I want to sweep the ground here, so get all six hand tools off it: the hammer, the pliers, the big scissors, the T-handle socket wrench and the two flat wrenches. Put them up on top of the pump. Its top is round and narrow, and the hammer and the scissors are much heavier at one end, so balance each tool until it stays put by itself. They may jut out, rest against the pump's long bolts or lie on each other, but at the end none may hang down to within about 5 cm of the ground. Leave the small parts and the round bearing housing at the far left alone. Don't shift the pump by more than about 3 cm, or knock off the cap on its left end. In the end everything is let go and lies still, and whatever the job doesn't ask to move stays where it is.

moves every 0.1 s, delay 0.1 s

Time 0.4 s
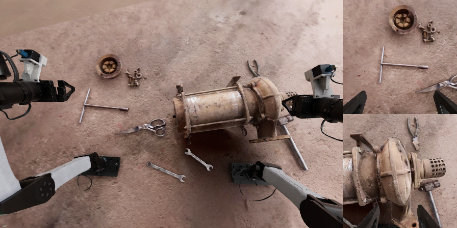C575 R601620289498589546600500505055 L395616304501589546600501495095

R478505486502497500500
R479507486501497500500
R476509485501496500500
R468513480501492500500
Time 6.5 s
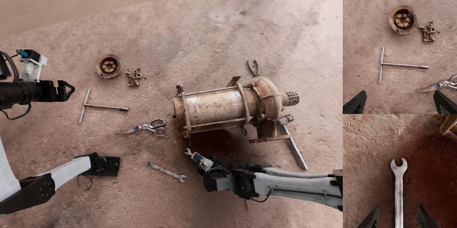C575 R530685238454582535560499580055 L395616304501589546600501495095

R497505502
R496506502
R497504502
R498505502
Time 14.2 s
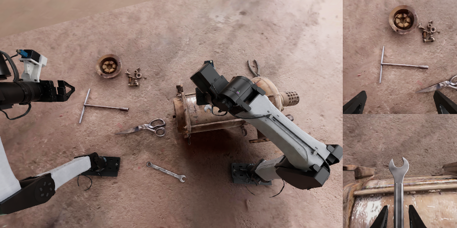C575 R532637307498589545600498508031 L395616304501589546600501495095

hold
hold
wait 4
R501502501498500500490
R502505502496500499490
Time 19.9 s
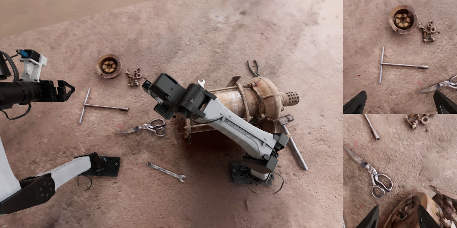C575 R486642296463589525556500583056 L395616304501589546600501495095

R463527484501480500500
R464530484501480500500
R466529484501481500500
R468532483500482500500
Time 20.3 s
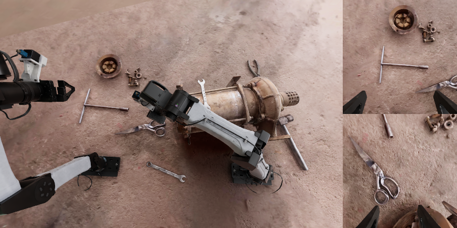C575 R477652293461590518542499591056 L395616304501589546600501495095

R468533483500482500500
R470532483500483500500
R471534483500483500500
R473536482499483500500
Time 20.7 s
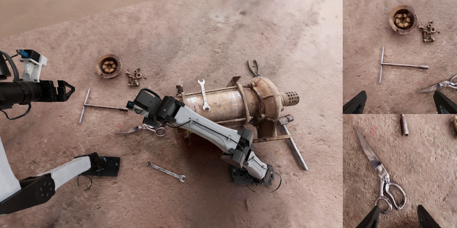C575 R470663289461591512528499596056 L395616304501589546600501495095

R475534482499484500500
R480524486499487501500
R483519486499489501500
R485515488500490502500
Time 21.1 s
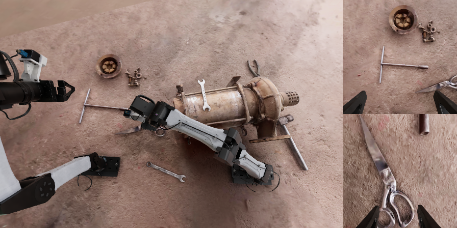C575 R465674285463593506516500599056 L395616304501589546600501495095

R485515488500490502500
R486517487499491501500
R489519487498492500500
R490517488498493500500
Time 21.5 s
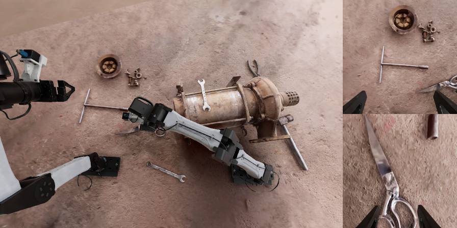C575 R463677284462592505511499599056 L395616304501589546600501495095

R491513488499493501500
R490511489499493501500
R490512488499493501500
R492514488498494500500
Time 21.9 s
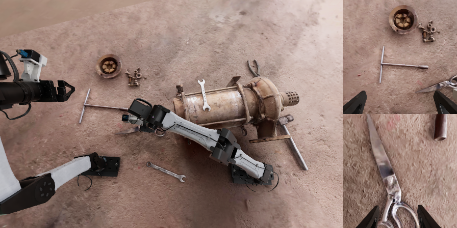C575 R461679284462592504508499600056 L395616304501589546600501495095

R493512489498495500500
R494508490498495500500
R494505491499496501500
R494504491499496501500
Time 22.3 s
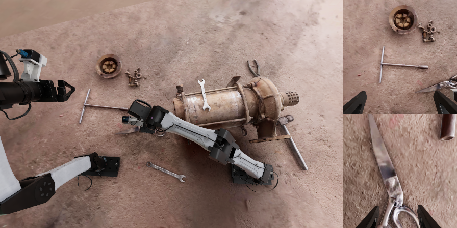C575 R461681283462592503506499600056 L395616304501589546600501495095

R495505491498496501500
R496505491498496500500
R496505491498496500500
R496505491498496500500
R497506491498496500500
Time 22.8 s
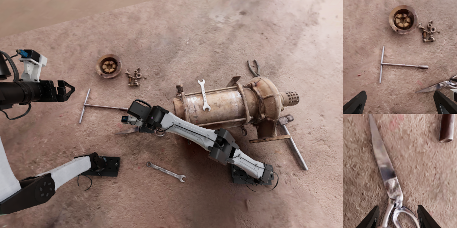C575 R460681283461592503506499600056 L395616304501589546600501495095

R497506490498496500500
R497507491498497499500
R497507491498497499500
R497506491498497500500
R498507490498497499500
R498507490498497499500
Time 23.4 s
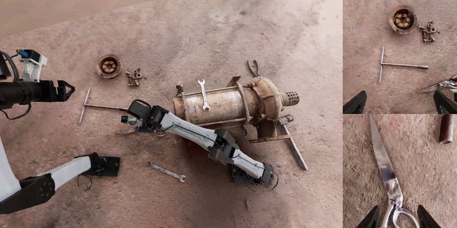C575 R460681283461592503506499600056 L395616304501589546600501495095

R498507490498497499500
R498507490498497499500
R498507490498497499500
R499507491498497499500
R499506494498497499500
R501504497
R501503499
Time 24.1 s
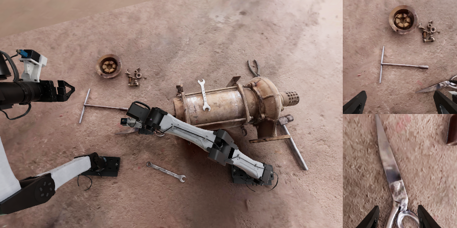C575 R459682281461592501503501600056 L395616304501589546600501495095

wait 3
R501502501
R500505501
R500505501
R500508502
R500510502
R501513502
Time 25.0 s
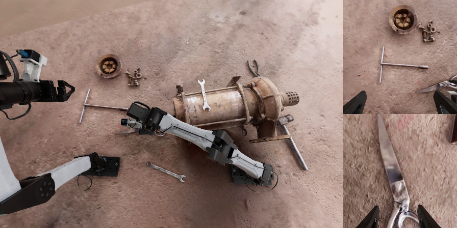C575 R459683281461592500502501600056 L395616304501589546600501495095

R501515502
R501512502
R500509503
R501511503
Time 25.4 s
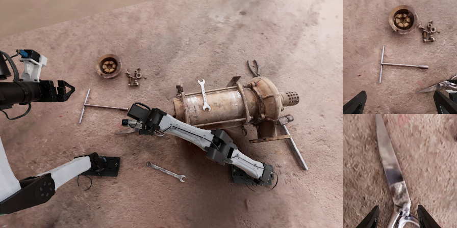C575 R459686280462592500502501600056 L395616304501589546600501495095

R501510503
R501510503
R500510503
R501510502
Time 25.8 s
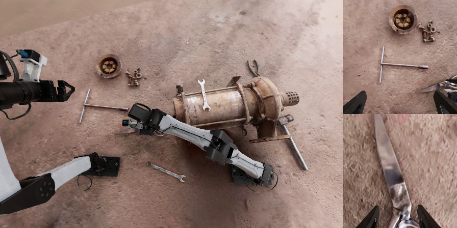C575 R459688280462592500502501600056 L395616304501589546600501495095

R502512502
R502512502
R502511502
R502510503
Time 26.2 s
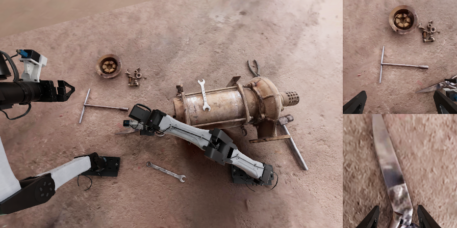C575 R459691280462593500502501600056 L395616304501589546600501495095

R502510503
R500500500
R500500500
hold
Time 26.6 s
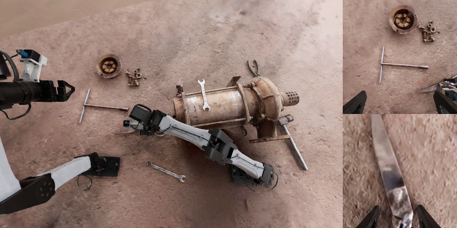C575 R459691280461592500502501600056 L395616304501589546600501495095

hold
R501500501
R501500502
R501500502500500500460
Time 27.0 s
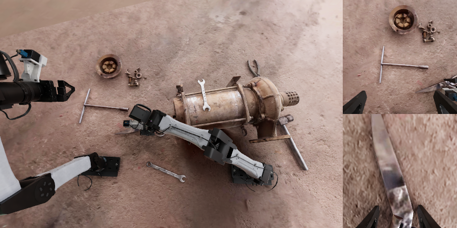C575 R459691280461592500502501600056 L395616304501589546600501495095

R501500502500500500460
R501500501500500500463
R501500500500500500473
R501501500500500500473
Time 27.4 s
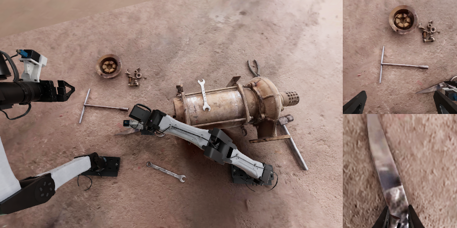C575 R459691281461592500502501600028 L395616304501589546600501495095

R501501500500500500473
R499491501500500501490
R497481502501500503490
R495465502501500504490
R493450503502500505490
R487433502503504510490
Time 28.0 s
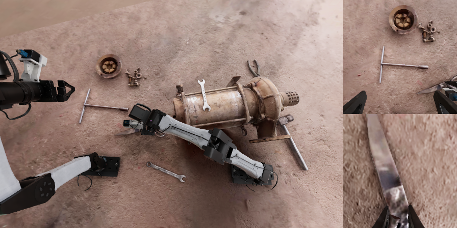C575 R459688280463593499502502600028 L395616304501589546600501495095

R482423500504508514490
R485426496503511514490
R486420494504512514490
R487422498505509515490
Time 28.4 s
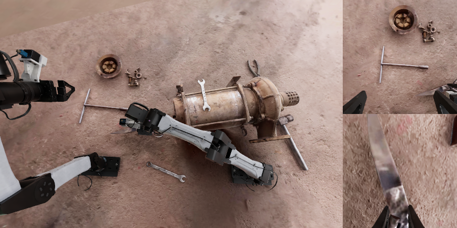C575 R457683279461592501507502600028 L395616304501589546600501495095

R487427503506507515490
R489423505506508516490
R489419504507510516490
R490424504506508516490
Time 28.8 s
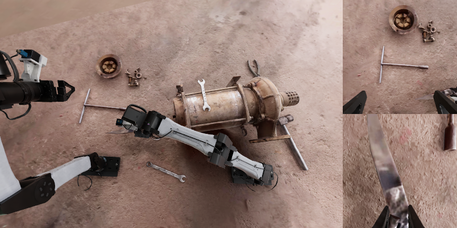C575 R456676277459591504513502599028 L395616304501589546600501495095

R489428503506506516490
R493414497507509516490
R495422499506509515490
R495427501506507514490
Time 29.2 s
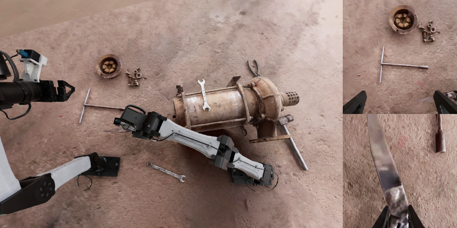C575 R455669276457590508519501598028 L395616304501589546600501495095

R497414497507511516490
R497422501507510515490
R498429502506508515490
R504416499506511516490
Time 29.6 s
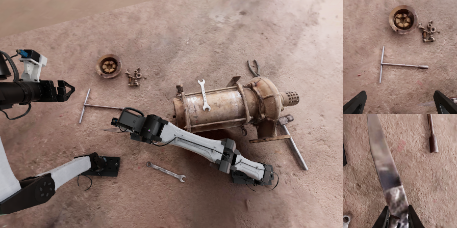C575 R455662274456589511525500597028 L395616304501589546600501495095

R504423502506510515490
R511412499506514515490
R508422500506511515490
R518415502506514515490
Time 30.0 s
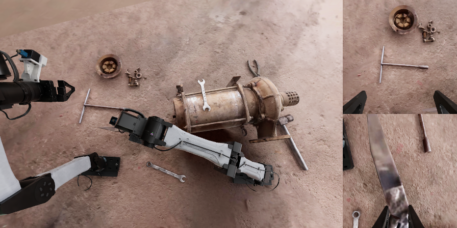C575 R458654272455588515532500595028 L395616304501589546600501495095

R515424504506512514490
R525420506505515513490
R536422511505517512490
R530432510505514511490
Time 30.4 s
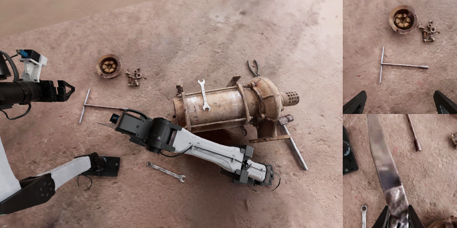C575 R463644272455587520541499591028 L395616304501589546600501495095

R538428514505515512490
R540433518505515511490
R546441523504517509490
R546447525504516508490
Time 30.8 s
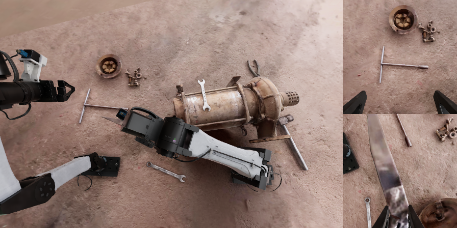C575 R472633272456587525549500587028 L395616304501589546600501495095

R547452526504516507490
R547456524504515506490
R545458522504514506490
R547460522504514506490
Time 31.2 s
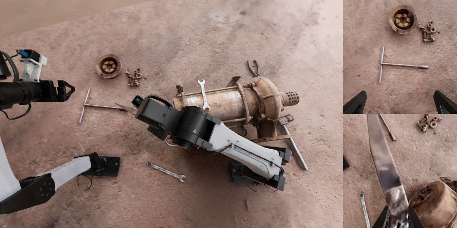C575 R485628279462588528560500580028 L395616304501589546600501495095

R548462523505514506490
R547464522505513506490
R548466523506513506490
R548469523506513506490
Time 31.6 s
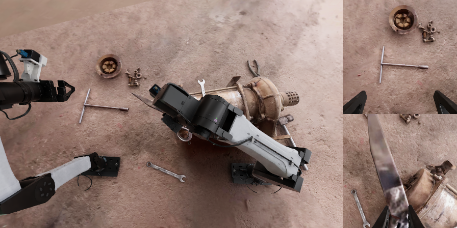C575 R498625284468590530568500573028 L395616304501589546600501495095

R546471522506513505490
R545472522506513505490
R545474522506513505490
R546476520506512505490
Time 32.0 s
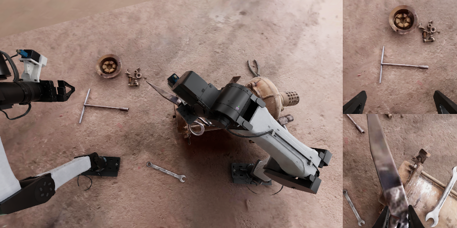C575 R511624291474591532576499565028 L395616304501589546600501495095

R547477520506512504490
R547477519507512504490
R544478518507511504490
R545480517507511504490
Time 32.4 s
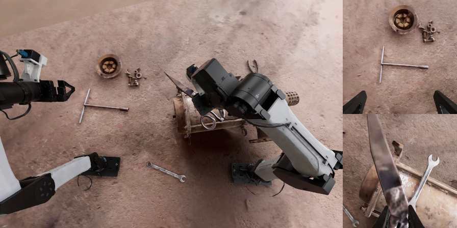C575 R525625297480592533584498555028 L395616304501589546600501495095

R545480518508511503490
R544480517508510503490
R544479518509510503490
R545480518509511503490
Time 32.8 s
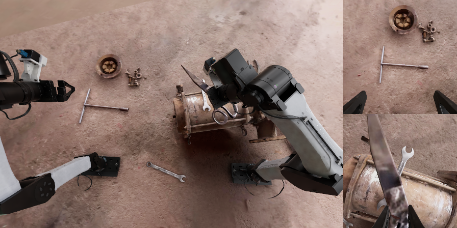C575 R538626302486593534589497545028 L395616304501589546600501495095

R544480517509511503490
R543481517509511502490
R543482517510510502490
R543483516510510501490
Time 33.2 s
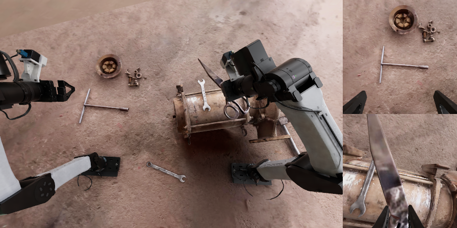C575 R552626307492593535594496534028 L395616304501589546600501495095

R544485516509511501490
R543486516509511501490
R540488515509510500490
R529486511509507500490
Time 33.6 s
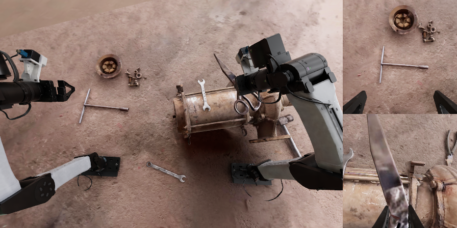C575 R565629312498594534597494522028 L395616304501589546600501495095

R523487508509506500490
R520488508509505500490
R521491507509506500490
R521489507509506500490
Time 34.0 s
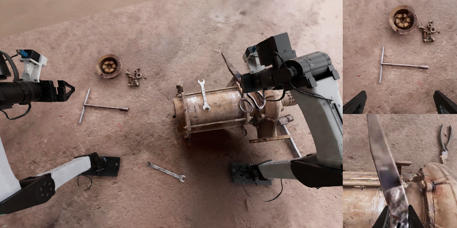C575 R571631313501595532598493517028 L395616304501589546600501495095

R517487507509505500490
R515483506510504500490
R514484506510504500490
R514486505509504499490
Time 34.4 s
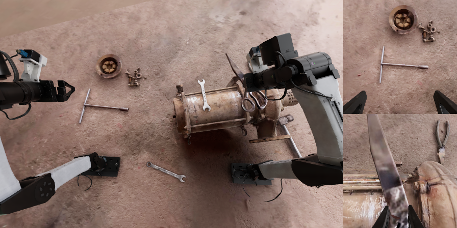C575 R575634315502595532599493513028 L395616304501589546600501495095

R515486505509504499490
R514485505509504499490
R512484505509503499490
R510482504509503499490
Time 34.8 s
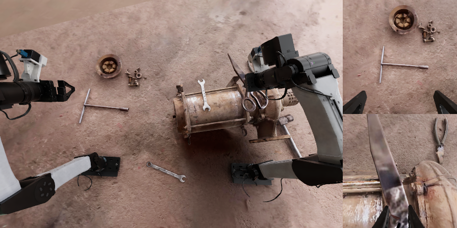C575 R577635315503595531599493511028 L395616304501589546600501495095

R508482504509502499490
R508482503509502499490
R508482503509502499490
R508482504509502499490
R508482504509502499490
R508482504509502499490
R508482504509502499490
R508482503509502499490
R508483503509502499490
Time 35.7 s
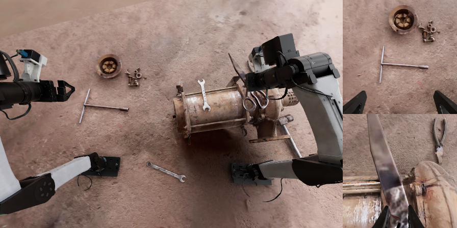C575 R577635316503595532599493510028 L395616304501589546600501495095

R506486501507502500490
R504491501504501500490
R503494501503501500490
R503494501503501499490
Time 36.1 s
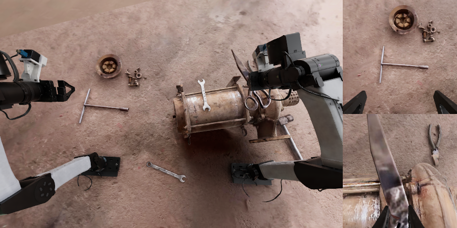C575 R578632316504593536599492509028 L395616304501589546600501495095

R503495501503501499490
R503495501503501500490
R503495501503501500490
R502495501503501500490
R502495501503501500490
R502494501503501500490
R502494501503501500490
R502495501503501500490
R502494501503501500490
R502495501503501500490
R502497500502501500490
R502500499
R502500499501501499490
R502502499
R501501499501500500490
R502501499
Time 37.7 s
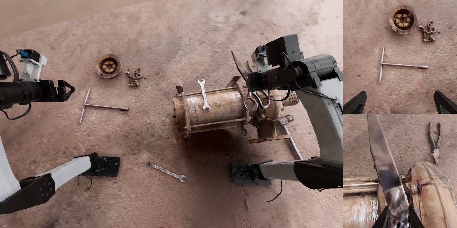C575 R579634315504594534599492509028 L395616304501589546600501495095

R501501498501500500490
R501501498501501500490
R501500499
R501501499501501500490
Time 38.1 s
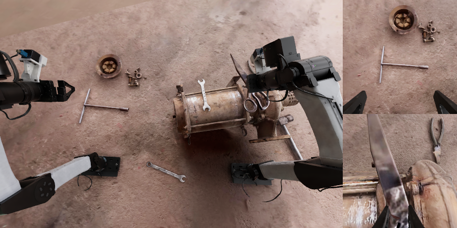C575 R579636315505595532599492509028 L395616304501589546600501495095

R500502498
R500502498501500500490
R500502499
R500500500
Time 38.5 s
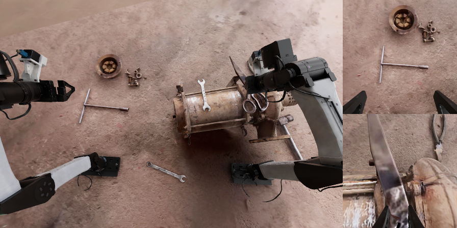C575 R579638314505595531599491510028 L395616304501589546600501495095

hold
R500500499
R500500500503501501490
hold
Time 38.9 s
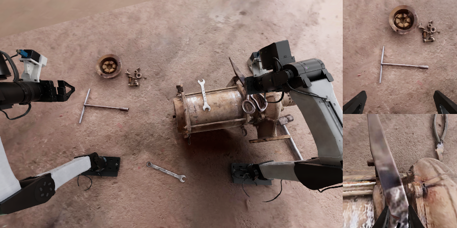C575 R579640314505595531599491510028 L395616304501589546600501495095

R500503498500501500490
R500506496498500500490
R500507495
R501509494497500500490
R501512492495500499490
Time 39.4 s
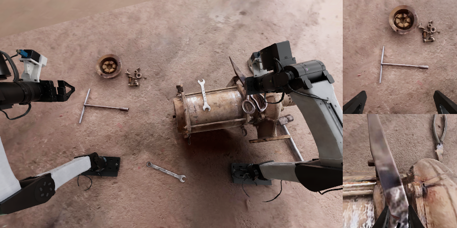C575 R579639314505595532599492509028 L395616304501589546600501495095

R500500500500500500490
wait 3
R500500500500500500514
R500500500500500500514
R500500500500500500513
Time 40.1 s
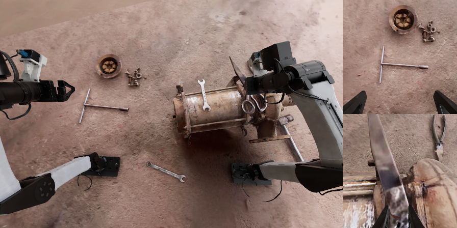C575 R579639314505594533599492509034 L395616304501589546600501495095

hold
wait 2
R500497498
R500494498
R499489498
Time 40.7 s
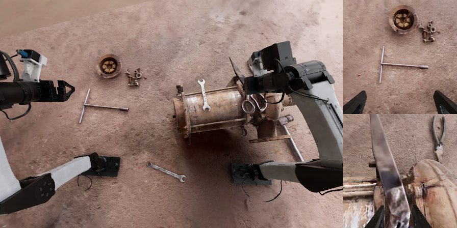C575 R579639315505594533599492509041 L395616304501589546600501495095

R499486498
R502485501499500502500
R505486505500499504500
R514492516499499505500
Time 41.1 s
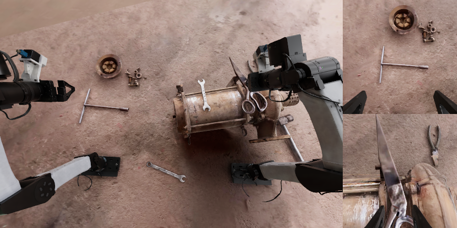C575 R579631316503592538599493509041 L395616304501589546600501495095

R520497525499499505500
R515503522498499504500
R514513522497498503525
R514518525498497504525
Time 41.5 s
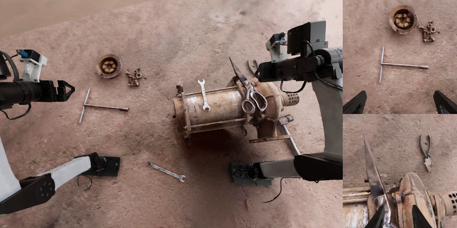C575 R586627323501591541600496506047 L395616304501589546600501495095

R519520532499497504513
R515517526499498503500
R512520526500497503500
R511523527501497503500
